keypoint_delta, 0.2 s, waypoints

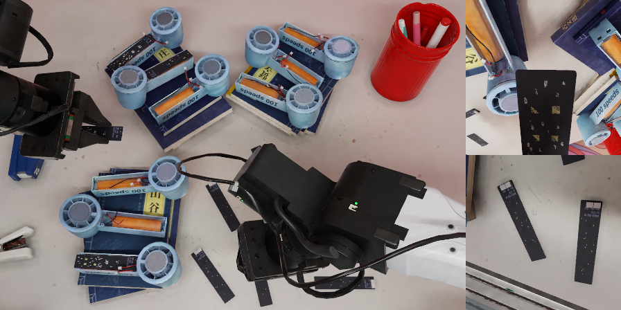R 40 593 135, -33 94 0, 92 32 21, 42. L -172 522 290, 48 85 20, 12 -29 95, 19. Camera 711, 1 90 44, 100 -1 0

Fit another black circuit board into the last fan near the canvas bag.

R493514495531519505545501504 L500506495474520473481505507
